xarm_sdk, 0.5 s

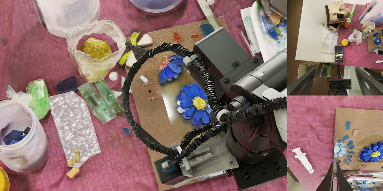R 301 -148 37, 0 -2 -100, 100 -4 0, 7. L 280 272 307, 47 0 -88, 0 -100 0, 94. Camera 150 46 772, 36 -14 -92, -35 -94 0
right.set_servo_cartesian([301.0, -147.7, 37.2, 179.9, 0.9, 87.9])
right.set_gripper_position(62)
left.set_servo_cartesian([279.8, 272.3, 306.5, 179.9, -28.3, 0.1])
left.set_gripper_position(850)

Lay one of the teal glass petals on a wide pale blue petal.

right.set_servo_cartesian([303.6, -143.4, 27.8, 179.9, 0.6, 88.6])
right.set_gripper_position(18)
left.set_servo_cartesian([279.8, 272.2, 306.6, 179.9, -28.3, 0.1])
